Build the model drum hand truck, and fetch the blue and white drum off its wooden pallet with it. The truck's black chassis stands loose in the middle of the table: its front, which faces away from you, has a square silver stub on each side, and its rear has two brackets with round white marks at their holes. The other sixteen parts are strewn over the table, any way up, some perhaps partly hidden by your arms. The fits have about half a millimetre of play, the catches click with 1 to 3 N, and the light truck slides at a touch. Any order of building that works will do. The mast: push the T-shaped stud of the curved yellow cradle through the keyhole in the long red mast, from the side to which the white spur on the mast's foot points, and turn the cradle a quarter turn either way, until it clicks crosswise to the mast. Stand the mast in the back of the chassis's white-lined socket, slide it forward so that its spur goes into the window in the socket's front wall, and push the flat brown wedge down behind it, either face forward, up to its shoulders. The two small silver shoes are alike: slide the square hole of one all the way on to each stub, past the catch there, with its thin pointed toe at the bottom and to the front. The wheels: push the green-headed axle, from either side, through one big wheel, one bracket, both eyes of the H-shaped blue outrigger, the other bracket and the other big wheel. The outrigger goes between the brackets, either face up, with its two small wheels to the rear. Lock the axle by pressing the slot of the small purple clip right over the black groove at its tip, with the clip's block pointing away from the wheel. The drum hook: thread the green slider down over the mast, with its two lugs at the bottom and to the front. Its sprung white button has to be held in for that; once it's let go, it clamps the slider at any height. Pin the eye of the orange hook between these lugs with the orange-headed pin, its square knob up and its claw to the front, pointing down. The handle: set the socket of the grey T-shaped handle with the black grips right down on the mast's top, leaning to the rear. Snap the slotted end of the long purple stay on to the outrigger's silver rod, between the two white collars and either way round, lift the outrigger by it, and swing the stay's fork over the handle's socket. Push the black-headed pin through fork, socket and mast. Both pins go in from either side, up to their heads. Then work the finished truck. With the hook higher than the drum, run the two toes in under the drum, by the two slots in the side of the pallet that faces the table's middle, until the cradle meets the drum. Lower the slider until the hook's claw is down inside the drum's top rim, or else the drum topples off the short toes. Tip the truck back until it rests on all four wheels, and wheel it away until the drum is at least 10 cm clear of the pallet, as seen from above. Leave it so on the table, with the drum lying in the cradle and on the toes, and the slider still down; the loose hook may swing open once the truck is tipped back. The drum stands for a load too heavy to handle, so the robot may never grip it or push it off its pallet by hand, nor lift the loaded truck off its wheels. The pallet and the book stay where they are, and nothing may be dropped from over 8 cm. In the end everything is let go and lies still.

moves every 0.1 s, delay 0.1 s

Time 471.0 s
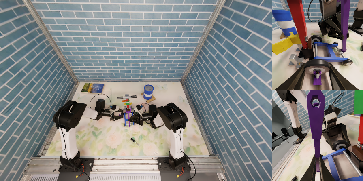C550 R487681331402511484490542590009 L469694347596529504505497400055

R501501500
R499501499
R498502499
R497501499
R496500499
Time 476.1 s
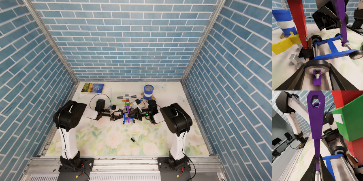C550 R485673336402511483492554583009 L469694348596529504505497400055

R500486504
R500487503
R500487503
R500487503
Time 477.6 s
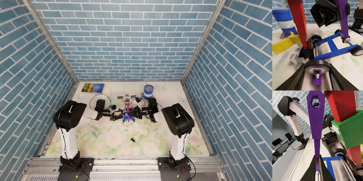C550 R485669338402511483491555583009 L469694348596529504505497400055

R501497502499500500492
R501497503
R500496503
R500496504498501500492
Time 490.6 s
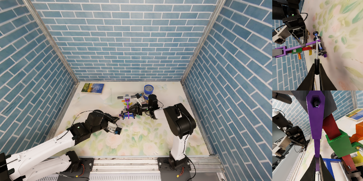C550 R485665342402510483491558581009 L464658327553558562480579442011

L495460544523489491490
L495464538520490492490
L495461539522490492490
L495460538523490491490
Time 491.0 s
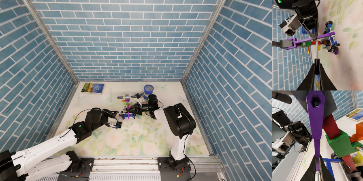C550 R485665342402510483491558581009 L463654335550547573488587452011

L494461538522490492490
L493461535520490492490
L494460530519491492490
L494461526518492492490
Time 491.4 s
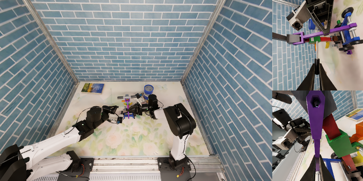C550 R485665342402510483491558581009 L462652342546537581493592461011

L495464523516493493490
L495467520515494493490
L495470517513495494490
L495471516512495494490
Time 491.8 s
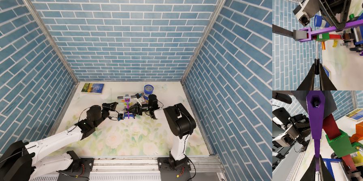C550 R485665342402510483491558581009 L461648346543529586497595469011

L494472516512495495490
L494473516512495495490
L494473515511495495490
L495474512510496495490
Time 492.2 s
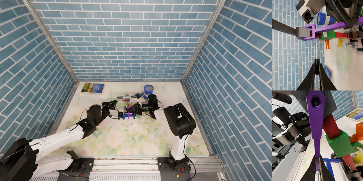C550 R485665342402510483491558581009 L460647348541525588499596473011

L496475509509497495490
L496476508508497496490
L496478507507497496490
L496479507507497496490
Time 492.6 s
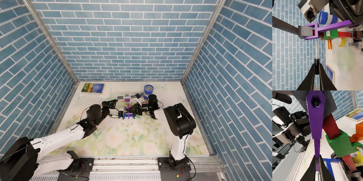C550 R485665342402510483491558581009 L460646349541522589500597476011

L496480506506498496490
L498484505505499497490
L500488503503499498490
L501490501
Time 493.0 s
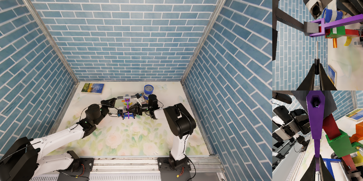C550 R485665342402510483491558581009 L459643350539518590503598480011

L501493500
L501497499
L501499499
L501499499
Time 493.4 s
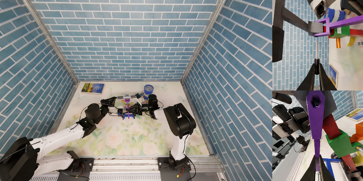C550 R485665342402510483491558581009 L459641350539517591503598481011

L501499499
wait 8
L502502499
L503501498
L503501498
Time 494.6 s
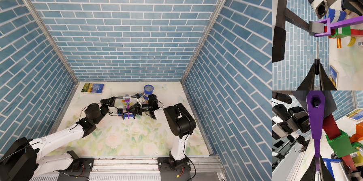C550 R485665342402510483491558581009 L459641350539517591503598480011

L504501498500499500490
L503501498
L503501499
L502501500
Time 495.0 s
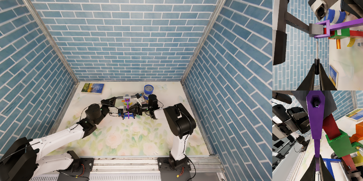C550 R485665342402510483491558581009 L460641350538517591503598481011

L503500500
L503501500
L504502500
L503503500
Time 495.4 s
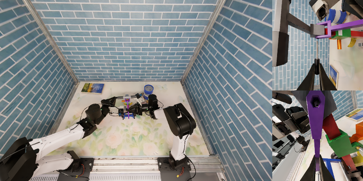C550 R485665342402510483491558581009 L460641350538516591503598481011

L503503501
L503504501
L503504501
L503505500
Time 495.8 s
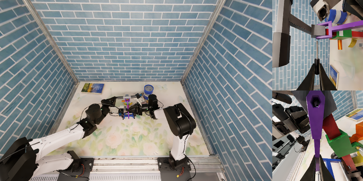C550 R485665342402510483491558581009 L461640350538516591503598482011

L502505500
L502505501
L501504501
L501503501
hold
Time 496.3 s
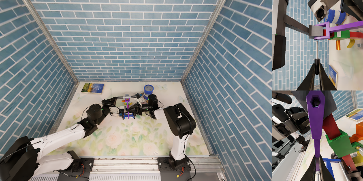C550 R485665342402510483491558581009 L461642350538517591503598480011

hold
hold
hold
hold
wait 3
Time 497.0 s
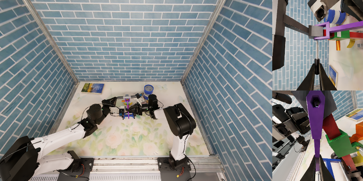C550 R485665342402510483491558581009 L461641350538517591503598481011

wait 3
L500500500500499500490
R500500501
hold
L500500500500498499490
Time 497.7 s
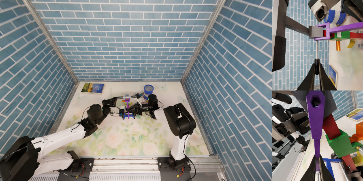C550 R485665342402510483491558581009 L461641350538517591504598481011

hold
L502500500
hold
L502500501
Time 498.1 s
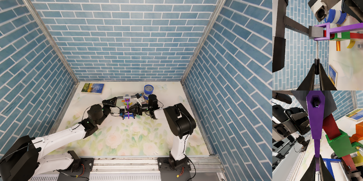C550 R485665342402510483491558581009 L462642350536517592504598480011

L501499501
L500498502
L500497502
L501496502
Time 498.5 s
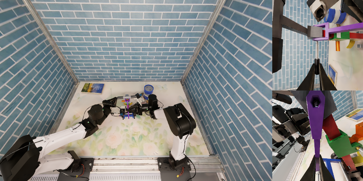C550 R485664342402510483491558581009 L462642350536517592504598480011

L502496501
L503495500
L502497499
L503498498
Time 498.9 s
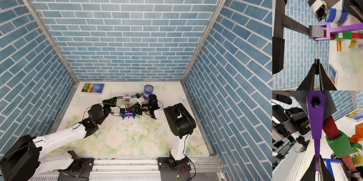C550 R485664342402510483491558581009 L462641350536516592505598481011

L503500497
L503500497
L503500498
L503500500
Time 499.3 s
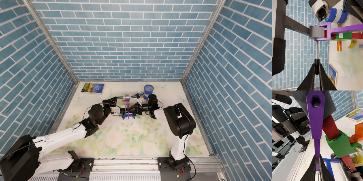C550 R485665342402510483491558581009 L462641350535516592505598481011

R499500499 L504500500
R498500498 L504500500
R498500497 L505500500
R498500497500499500492 L505500500500502500490
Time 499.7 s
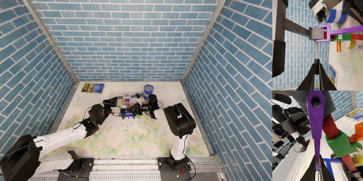C550 R485665342402510483492559581009 L463641350536516592505598481011

R499500498 L506500500
R499500498 L506499500
R499500498 L507499500
R499500498 L507499500
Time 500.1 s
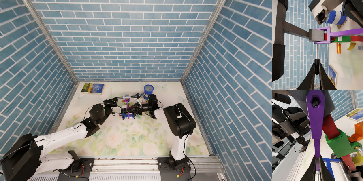C550 R485665342402510483492559580009 L464641350536516592505598481011

L508499500
L509499500
R499500498 L511499500
R499500498 L511499500
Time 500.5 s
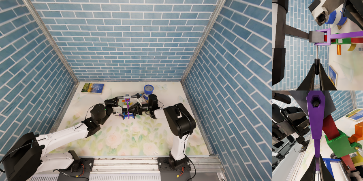C550 R485665342402510483492559581009 L466641350536516592504598481011

R499500498 L510499500
L510500501
L510500501
L509499501
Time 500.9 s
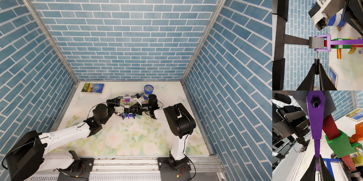C550 R485665342402510482491559581009 L469641351537516592504598481011

L509499500
L509500500
L510500500
L510499501
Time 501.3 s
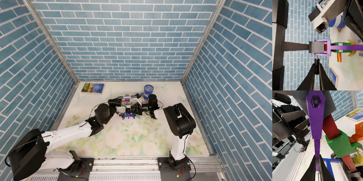C550 R485665342402510483491559581009 L470641351536516592504598481011

R499500498 L513499499500502499490
R500500500 L500500500500500500490
R500500500 L500500500
hold
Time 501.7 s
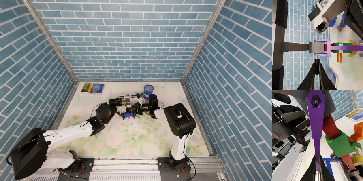C550 R485665342402510483492559581009 L471641351535516592504598481011

hold
L500500500500501500509
L499500501
hold
L500500501500503500500
L501500500500504500500
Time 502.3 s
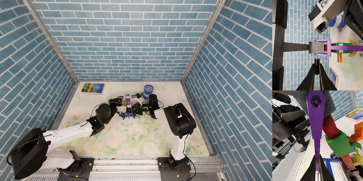C550 R485665342402510483492558581009 L471641351535516592504598481012

L501500500500504500500
L501500500500505500500
L502500500500505500500
L504500498500505500500
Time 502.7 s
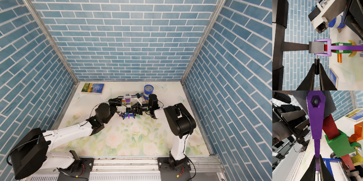C550 R485665343402510483492559581009 L471641352538516591504598481012

L506499497501504500500
L507499496501504500500
L507499496501504500500
L507499497500504500500
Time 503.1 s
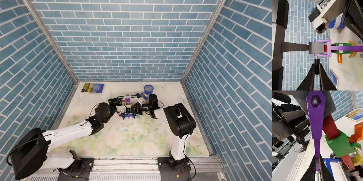C550 R485665342402510483491558581009 L471641352539516590504598481012

L507499497500503500500
L507499497500503500500
L507499497500503500500
L506499497500503500500
L506499497500503500500
L506499497500503500500
L506499497500503500500
L506499498500503500500
L506499498
L506499498
L506499498
L505499498
L505499498
L504499498
L503499499
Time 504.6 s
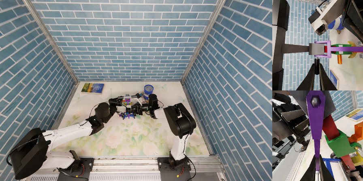C550 R485665342402510482491558581009 L472641352540517590503598480012

L503499499
L502499499
hold
hold
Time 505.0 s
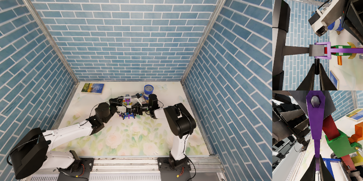C550 R485665342402510482491558581009 L472641352541517589503598480012

hold
hold
hold
hold
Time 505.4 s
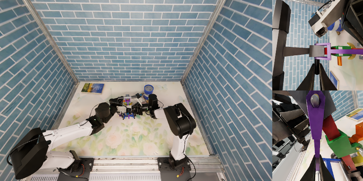C550 R485665342402510481490558581009 L473641351542517589503598480012

hold
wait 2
R501500502500502500514 L499500501501499500514
R502500503
R502500502500501500507 L495501503
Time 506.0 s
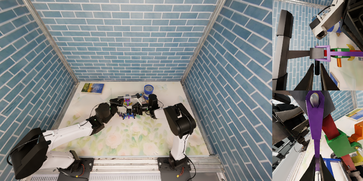C550 R485665342402510483492560580021 L475640350546515588504598481025

R502499501 L489503506500495501495
R502499501 L489504506499495501495
R502499501 L491504505499495501500
R502499501 L492504504499496501500
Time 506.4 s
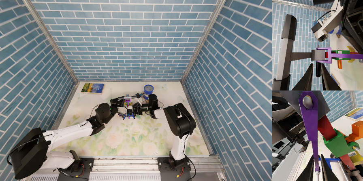C550 R485665343402510483492560580018 L475640350546515588504598481021

R502499500 L493504504499497501500
L494504503
L496504502
L498504500
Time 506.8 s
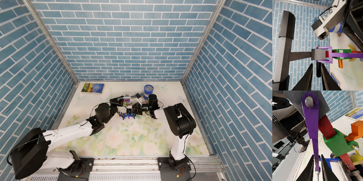C550 R485665343402510483492560580018 L474640351544515589504598481021

L498504500
L499504500
L499504500
R502499499 L498503497
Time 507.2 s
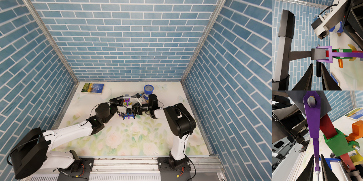C550 R485665342402510483492559580018 L474640351543515589504598481021

R505499500 L497503495
R512499501 L494502488
R519498503 L491499481
R523498503 L487493472
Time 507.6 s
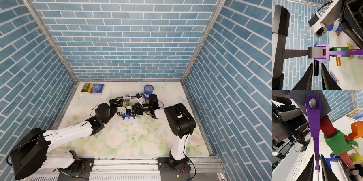C550 R489665343402510483492558581018 L471642349542517589503598480021

R522497503501500500500 L486490466
R514497506505500499506 L489492468
R507497510508500499506 L492496472
R500493518515500498509 L496500482
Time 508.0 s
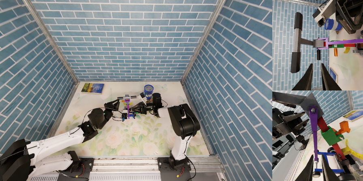C550 R493665345402511484493556583024 L467638341542514590504598482021

R498491523519501497506 L499504488
R499491524522501495509 L501504493
R500495522521501494506 L502503494
R501501514514501494500 L502501494
